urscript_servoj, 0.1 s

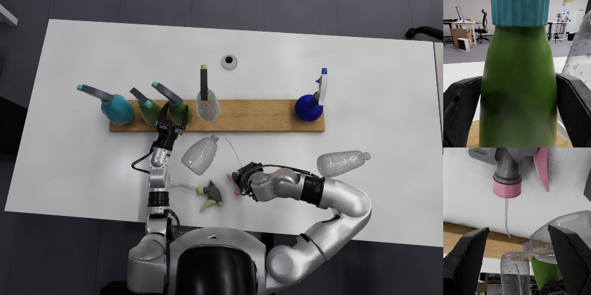R joints -72 -65 80 -36 -45 -33 54, 230 -67 86, 33 24 -91, -49 87 5, 49. L joints -13 5 3 12 -7 -1 -16, 416 128 110, 96 -26 4, -26 -96 2, 51. Camera 140 -20 859, 20 2 -98, 1 -100 -2
servoj([-1.2617, -1.1430, 1.3915, -0.6281, -0.7810, -0.5693, 0.9479]) # right
rq_move(95) # right
servoj([-0.2355, 0.0883, 0.0534, 0.2174, -0.1244, -0.0250, -0.2800]) # left
rq_move(87) # left

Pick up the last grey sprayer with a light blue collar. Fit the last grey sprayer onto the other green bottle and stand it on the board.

servoj([-1.2585, -1.1403, 1.3965, -0.6244, -0.7823, -0.5710, 0.9426]) # right
rq_move(90) # right
servoj([-0.2369, 0.0936, 0.0516, 0.2181, -0.1323, -0.0137, -0.2958]) # left
rq_move(218) # left
